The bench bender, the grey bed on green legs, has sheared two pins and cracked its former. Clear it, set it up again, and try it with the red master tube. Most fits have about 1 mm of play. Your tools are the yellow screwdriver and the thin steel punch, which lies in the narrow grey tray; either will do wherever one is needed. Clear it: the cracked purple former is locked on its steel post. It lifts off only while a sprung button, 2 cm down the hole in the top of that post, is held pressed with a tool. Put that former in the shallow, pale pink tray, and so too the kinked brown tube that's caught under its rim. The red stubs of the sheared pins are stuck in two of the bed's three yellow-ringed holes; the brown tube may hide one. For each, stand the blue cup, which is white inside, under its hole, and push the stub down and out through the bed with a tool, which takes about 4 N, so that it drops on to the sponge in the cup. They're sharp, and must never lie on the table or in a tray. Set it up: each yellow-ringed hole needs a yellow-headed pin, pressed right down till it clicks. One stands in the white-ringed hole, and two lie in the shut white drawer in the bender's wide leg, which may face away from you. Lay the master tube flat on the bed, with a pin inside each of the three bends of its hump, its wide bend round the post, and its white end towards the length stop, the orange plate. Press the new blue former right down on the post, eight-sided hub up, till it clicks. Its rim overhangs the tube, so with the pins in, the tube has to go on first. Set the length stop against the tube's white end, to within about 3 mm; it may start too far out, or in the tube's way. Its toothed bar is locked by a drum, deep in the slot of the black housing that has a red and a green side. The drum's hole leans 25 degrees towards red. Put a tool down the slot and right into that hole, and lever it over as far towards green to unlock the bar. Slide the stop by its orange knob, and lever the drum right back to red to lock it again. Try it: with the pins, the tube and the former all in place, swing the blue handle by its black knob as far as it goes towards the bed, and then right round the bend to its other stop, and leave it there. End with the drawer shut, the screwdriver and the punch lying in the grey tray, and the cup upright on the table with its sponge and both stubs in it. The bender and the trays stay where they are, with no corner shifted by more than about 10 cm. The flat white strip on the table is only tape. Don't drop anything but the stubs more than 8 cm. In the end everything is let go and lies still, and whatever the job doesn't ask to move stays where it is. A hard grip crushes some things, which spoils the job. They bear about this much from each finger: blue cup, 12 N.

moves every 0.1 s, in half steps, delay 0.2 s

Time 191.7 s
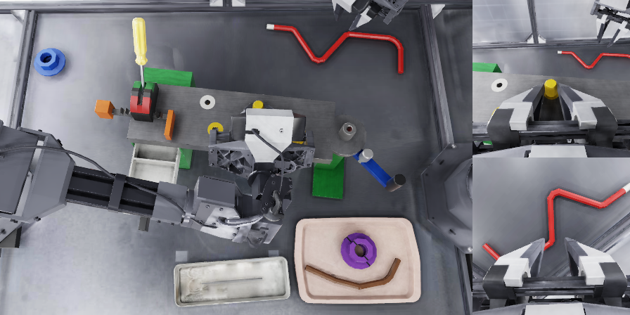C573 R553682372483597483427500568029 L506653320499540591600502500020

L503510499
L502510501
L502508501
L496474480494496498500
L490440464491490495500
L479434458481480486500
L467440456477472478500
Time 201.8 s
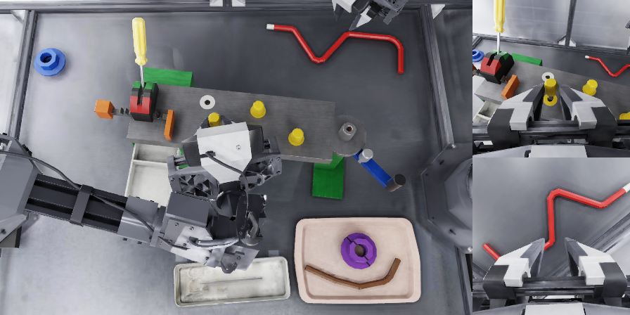C573 R553682372483597483427500568028 L489644311482540590598500520017

L500492500
L500492500
L500492500
L500492500
L501494498
L501494498
L500496500
L500496500
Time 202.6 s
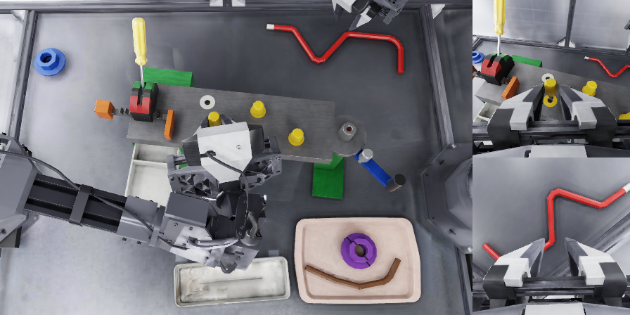C573 R553682372483597483427500568028 L489643311482540590598500520017

hold
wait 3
L499506504
L496510507499500497490
L493516508499500496490
L491516508
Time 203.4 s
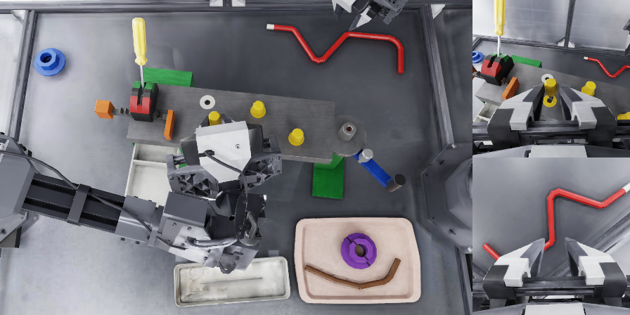C573 R553682372483597483427500568028 L489643311483540590598499519017

L491514508
L492510504
L492510504
L494510505
L494510506
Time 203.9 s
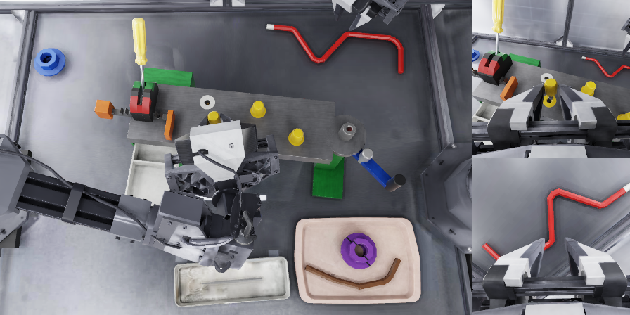C573 R553682372483597483427500568028 L489644311485540590598497518017

L495508503
L497506503
hold
hold
hold
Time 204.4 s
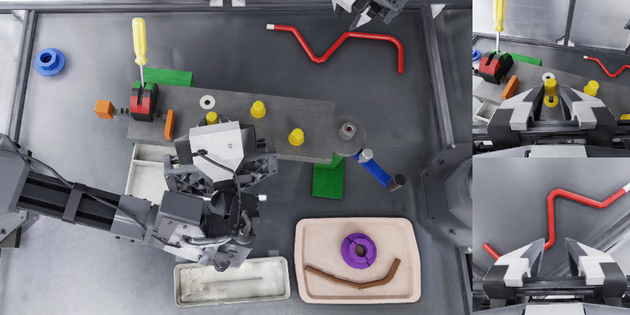C573 R553682372483597483427500568028 L488645311484540590598498519017

hold
hold
hold
L500500500500500500508
hold
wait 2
